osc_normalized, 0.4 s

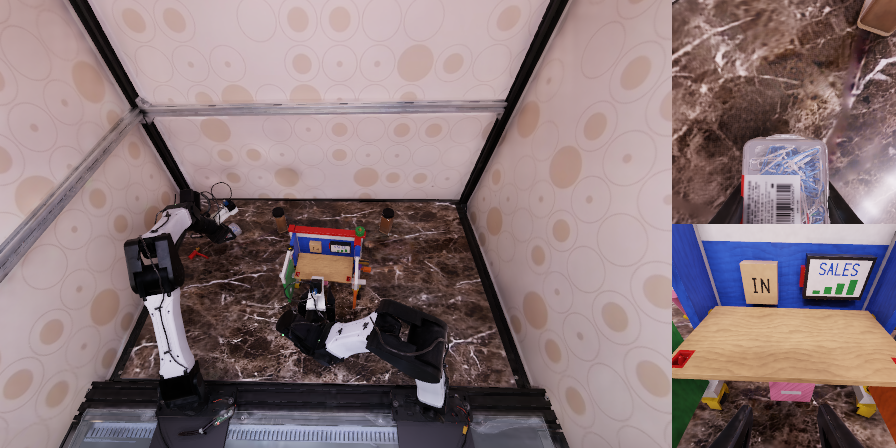R 277 -9 102, 96 -7 -26, -7 -100 1, 46. L 534 351 48, 40 -36 -85, -66 -75 0, 49. Camera -121 -72 885, 64 2 -77, 2 -100 -1

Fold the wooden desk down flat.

[-0.032, 0.000, 0.006, -0.008, 0.000, 0.004, 0.02, 0.000, 0.000, 0.000, 0.000, 0.000, 0.000, 0.90]
